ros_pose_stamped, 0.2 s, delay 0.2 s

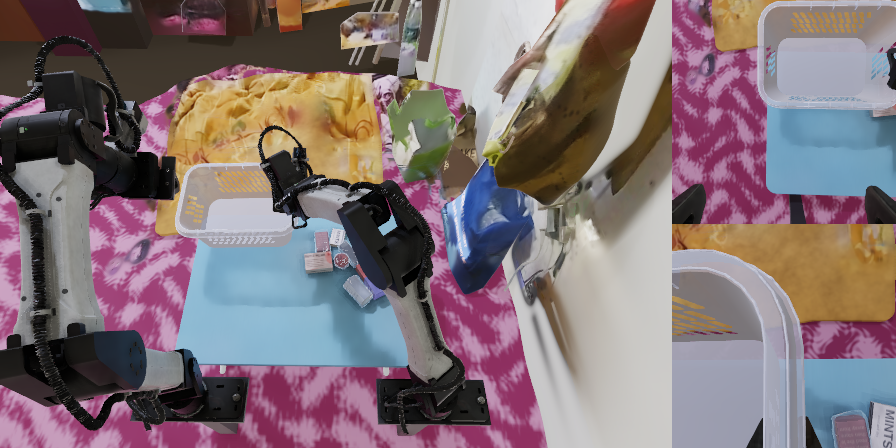R 453 56 151, 62 10 -78, 2 -99 -11, 15. L 277 276 412, 46 0 -89, 1 -100 0, 94. Camera -150 -42 952, 55 0 -83, 1 -100 1
right_pose: {position: {x: 0.4531, y: 0.0556, z: 0.1505}, orientation: {x: -0.943, y: 0.011, z: -0.328, w: 0.056}}
right_gripper: {position: 0.0151}
left_pose: {position: {x: 0.2772, y: 0.2760, z: 0.4124}, orientation: {x: 0.972, y: 0.006, z: 0.236, w: 0.001}}
left_gripper: {position: 0.0940}

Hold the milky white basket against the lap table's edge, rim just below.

right_pose: {position: {x: 0.5138, y: 0.0502, z: 0.1571}, orientation: {x: -0.938, y: 0.001, z: -0.339, w: 0.076}}
right_gripper: {position: 0.0000}
left_pose: {position: {x: 0.2783, y: 0.2697, z: 0.4068}, orientation: {x: 0.969, y: -0.005, z: 0.246, w: 0.005}}
left_gripper: {position: 0.0846}
